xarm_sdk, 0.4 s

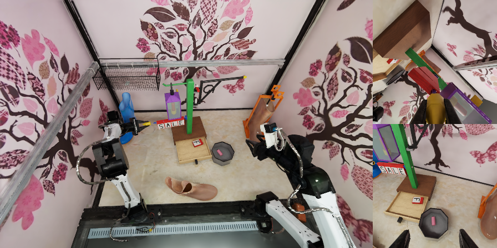R 217 -227 361, 85 35 -39, 38 -93 0, 54. L 453 300 207, 47 -83 -31, 70 13 70, 21. Camera -137 84 911, 64 -3 -77, -4 -100 0
right.set_servo_cartesian([217.1, -226.8, 361.4, -179.4, -67.1, 21.8])
right.set_gripper_position(511)
left.set_servo_cartesian([453.1, 299.7, 206.8, 114.2, 40.1, 45.6])
left.set_gripper_position(201)

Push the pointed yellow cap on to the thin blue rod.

right.set_servo_cartesian([217.0, -226.9, 361.4, -179.5, -67.1, 21.8])
right.set_gripper_position(509)
left.set_servo_cartesian([452.0, 296.6, 208.5, 113.1, 40.6, 44.4])
left.set_gripper_position(0)
